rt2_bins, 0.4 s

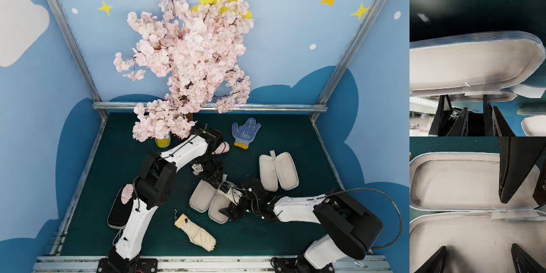R 237 -48 18, 32 63 -71, 88 -47 -2, 79. L 301 -14 58, -32 -37 -87, 82 -57 -6, 28. Camera -122 67 891, 63 -3 -78, -1 -100 3

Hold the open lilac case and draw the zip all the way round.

0 128 128 128 128 128 128 31 128 128 129 128 127 128 176
